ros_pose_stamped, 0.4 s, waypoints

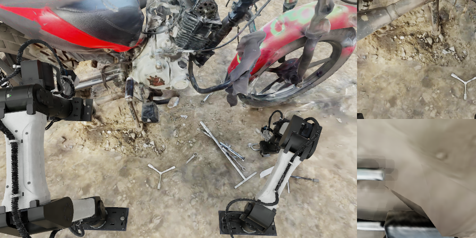R 367 -489 13, -1 0 -100, 14 -99 0, 43. L 282 321 490, 48 -2 -88, -1 -100 2, 94. Camera -84 -5 1048, 53 0 -85, 3 -100 2
right_pose: {position: {x: 0.3668, y: -0.4892, z: 0.0131}, orientation: {x: 0.998, y: 0.069, z: -0.004, w: 0.001}}
right_gripper: {position: 0.0435}
left_pose: {position: {x: 0.2823, y: 0.3206, z: 0.4902}, orientation: {x: 0.969, y: -0.004, z: 0.246, w: 0.011}}
left_gripper: {position: 0.0940}

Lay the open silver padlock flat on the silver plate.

right_pose: {position: {x: 0.3633, y: -0.4875, z: 0.0387}, orientation: {x: 0.997, y: 0.071, z: -0.005, w: -0.002}}
right_gripper: {position: 0.0000}
left_pose: {position: {x: 0.2822, y: 0.3205, z: 0.4904}, orientation: {x: 0.969, y: -0.004, z: 0.246, w: 0.011}}
